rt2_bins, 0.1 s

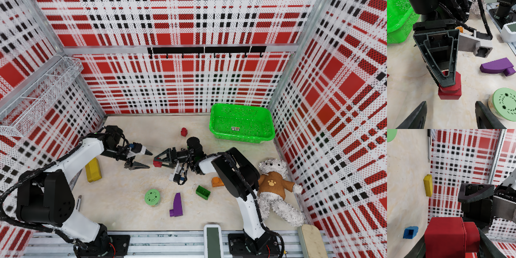R 305 98 146, -19 98 -2, -13 -1 99, 51. L 300 140 166, -2 -86 -51, -99 9 -11, 57. Camera -52 -69 805, 64 0 -77, -1 -100 -1

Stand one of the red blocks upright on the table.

0 128 128 128 128 128 128 227 128 127 127 128 128 128 99
